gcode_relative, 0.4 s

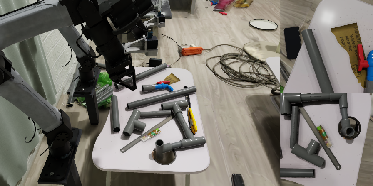R 229 -120 262, 42 7 -91, 19 -98 2, 66. L 282 266 168, 48 19 -86, 33 -94 -2, 58. Camera 275 -654 653, -3 77 -64, 100 4 0

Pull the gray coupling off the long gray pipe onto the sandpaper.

T1 G91 G1 X-13.0 Y42.8 Z-15.8 A0.0 B-0.1 C2.9 S65.8
T2 G91 G1 X6.4 Y11.5 Z-47.6 A0.9 B-2.9 C8.0 S57.6
